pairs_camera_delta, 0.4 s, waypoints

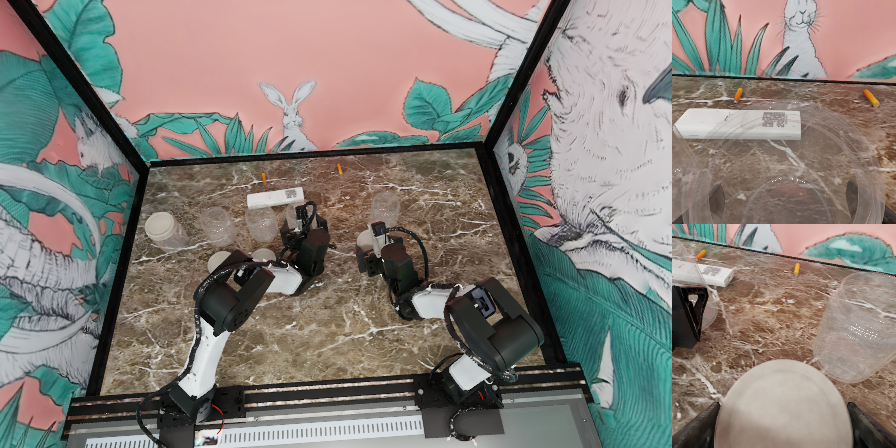R 98 52 1016, -31 -50 81, 93 -33 16, 82. L -100 -14 1085, -22 -69 69, 97 -21 11, 84. Camera 992, -2 -49 -87

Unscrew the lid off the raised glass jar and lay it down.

R: position x=+0 y=+0 z=+0 rotation rx=+0.0 ry=+0.0 rz=+0.0 grip=-17 | L: position x=-8 y=+0 z=+0 rotation rx=+1.5 ry=-1.6 rz=-1.8 grip=+7
